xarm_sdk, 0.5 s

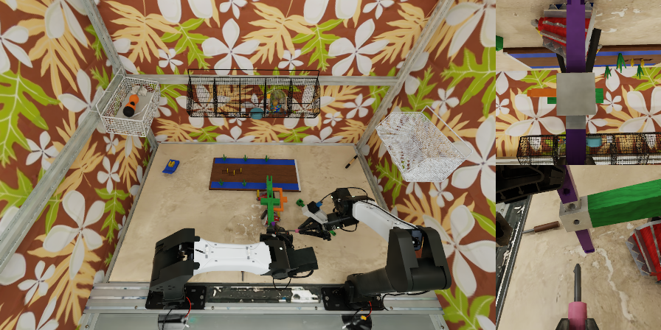R 200 -139 116, -10 89 -45, 97 -2 -26, 11. L 192 -28 161, 86 -1 -51, 2 100 3, 12. Camera -109 64 874, 63 0 -78, 0 -100 1
right.set_servo_cartesian([199.9, -138.9, 116.4, -150.6, -58.7, 63.1])
right.set_gripper_position(102)
left.set_servo_cartesian([192.0, -28.1, 161.2, 177.1, 59.5, 176.3])
left.set_gripper_position(106)

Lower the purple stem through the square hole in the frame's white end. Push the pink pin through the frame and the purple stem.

right.set_servo_cartesian([199.8, -138.9, 116.3, -150.6, -58.6, 63.1])
right.set_gripper_position(0)
left.set_servo_cartesian([192.2, -29.6, 150.6, 174.9, 58.4, 174.4])
left.set_gripper_position(0)
